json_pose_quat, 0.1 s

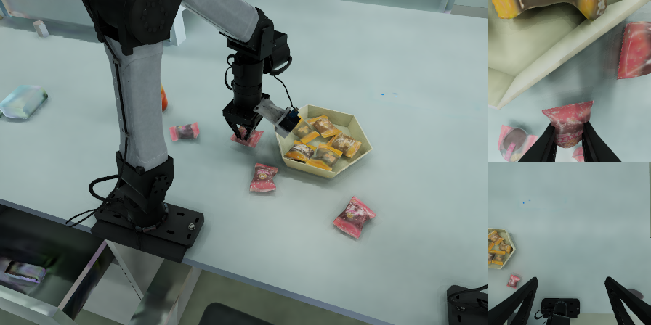R 271 -353 307, 45 1 -89, 2 -100 0, 95. L 261 207 28, -4 3 -100, -99 15 5, 31. Camera -279 25 551, 64 22 -73, 32 -95 -1
{"right": {"position": [0.271, -0.353, 0.307], "rotation": [0.001, -0.973, -0.008, -0.232], "gripper": 0.095}, "left": {"position": [0.261, 0.207, 0.028], "rotation": [0.008, 0.650, -0.759, -0.024], "gripper": 0.031}}

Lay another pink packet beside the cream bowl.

{"left": {"position": [0.270, 0.202, 0.021], "rotation": [0.000, 0.649, -0.761, -0.004], "gripper": 0.029}}
